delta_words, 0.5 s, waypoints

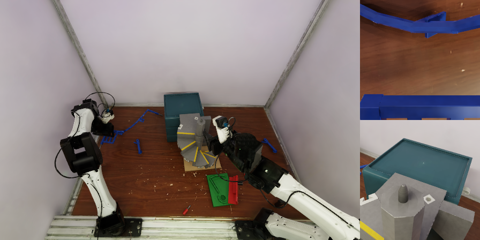R 129 547 404, -44 23 87, 88 -10 47, 56. L -403 779 546, 10 98 16, 98 -7 -20, 50. Camera 874, 0 77 64, 100 0 0

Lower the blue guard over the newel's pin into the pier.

R right 2 down 8 away 1 cw 1 tipright 1 open 1 L right 57 up 68 away 17 tipaway 13 cw 3 tipright 4 close 42
